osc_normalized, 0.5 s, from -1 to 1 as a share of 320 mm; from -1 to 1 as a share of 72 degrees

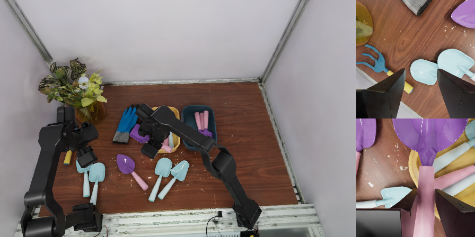R 298 45 117, 6 13 -99, 86 -51 -2, 17. L 268 338 175, 30 4 -95, -80 -53 -27, 37. Camera -111 -21 967, 53 -3 -84, -3 -100 1

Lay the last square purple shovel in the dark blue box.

[0.159, -0.233, 0.003, -0.088, -0.071, 0.655, 1.00, 0.000, 0.000, 0.000, 0.000, 0.000, 0.000, 0.13]
